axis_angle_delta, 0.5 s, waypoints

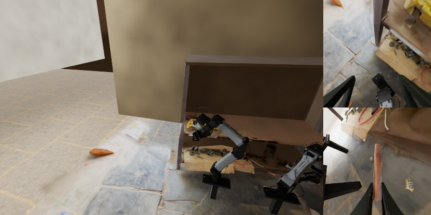R 200 -334 158, 16 76 -63, 69 -54 -47, 18. L 90 393 496, 32 39 -86, 76 -65 -2, 92. Camera -971 384 1232, 87 25 -42, 28 -96 0

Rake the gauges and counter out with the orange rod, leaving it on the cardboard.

right position: 2.3 5.4 2.3; rotation: -0.17 -0.89 0.43 7.0; gripper: 0.0
left position: 0.0 0.0 0.0
